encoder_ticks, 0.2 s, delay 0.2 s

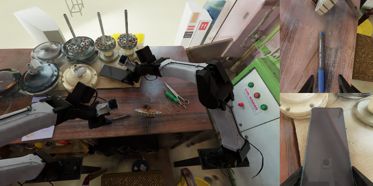R joints 38 138 106 -14 -24 -22, 444 65 46, 25 71 -66, 94 -35 -2, 81. L joints -35 77 38 -27 24 37, 191 147 55, 7 -54 -84, -98 -20 5, 43. Camera -26 36 652, 50 -6 -86, -6 -100 4
2478,3620,3248,1892,1772,1797,81,1648,2926,2478,1744,2319,2469,43

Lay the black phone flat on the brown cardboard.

2474,3624,3243,1921,1761,1787,64,1643,2915,2468,1779,2296,2450,42
